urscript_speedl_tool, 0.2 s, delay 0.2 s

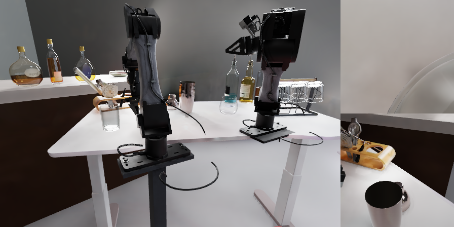R 269 -32 821, -81 21 54, 56 1 83, 92. L -127 245 749, 15 98 -15, 97 -18 -16, 31. Camera 276, 0 30 95, 100 0 0

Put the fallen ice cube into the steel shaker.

speedl(in_tool([0.000, 0.000, 0.000, 0.00, 0.00, 0.00]), a=5) # right
rq_move(0) # right
speedl(in_tool([0.001, -0.001, 0.000, 0.00, 0.00, 0.00]), a=5) # left
rq_move(166) # left
